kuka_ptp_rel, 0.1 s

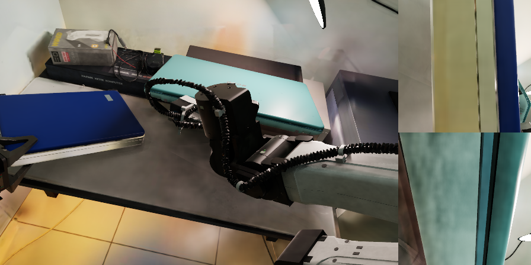R joints 33 62 24 8 52 -65, 307 -188 162, 87 -37 -31, 28 -13 95, 25. L joints 24 83 16 31 62 -53, 300 201 92, 70 -65 -28, 16 -24 96, 40. Camera -64 5 538, 62 -22 -75, -20 -97 11

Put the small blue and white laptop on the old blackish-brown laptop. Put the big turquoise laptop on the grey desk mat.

R: PTP_REL {A1 1.48, A2 -0.88, A3 0.92, A4 -3.96, A5 1.16, A6 2.09}
R: GRIP(0.0)
L: PTP_REL {A1 0.09, A2 0.37, A3 -0.06, A4 -0.30, A5 0.10, A6 -0.18}
L: GRIP(0.0)
